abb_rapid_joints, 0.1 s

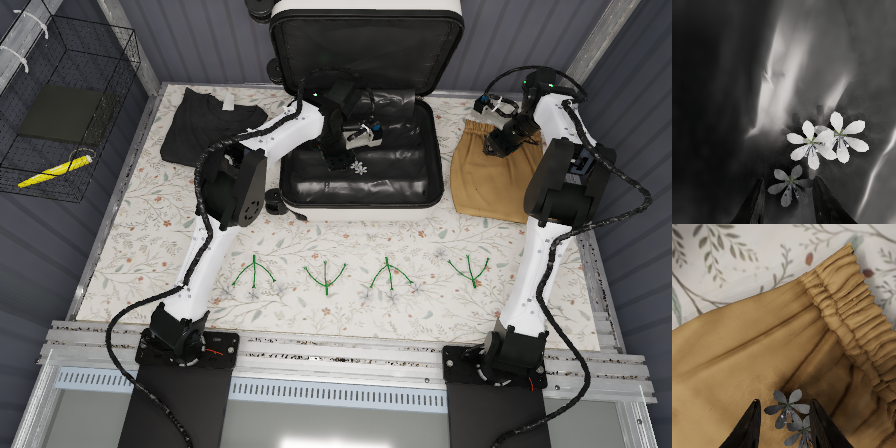R joints -9 141 122 -56 -13 -54, 534 -358 43, 28 19 -94, 71 -71 7, 34. L joints -30 141 122 -54 5 38, 465 16 45, 21 -23 -95, -92 -37 -11, 34. Camera -144 1 862, 47 2 -88, 6 -100 0
T_ROB_R: MoveAbsJ [-9.5,141.0,121.6,-56.3,-13.1,-53.8], vmax, fine, tool0;
T_ROB_R: g_MoveTo 34.1;
T_ROB_L: MoveAbsJ [-30.3,141.2,122.1,-54.1,5.2,38.0], vmax, fine, tool0;
T_ROB_L: g_MoveTo 34.2;

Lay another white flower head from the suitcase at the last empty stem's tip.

T_ROB_R: MoveAbsJ [-9.5,142.0,121.6,-55.6,-13.0,-53.9], vmax, fine, tool0;
T_ROB_L: MoveAbsJ [-30.3,141.8,122.1,-53.6,5.5,38.0], vmax, fine, tool0;
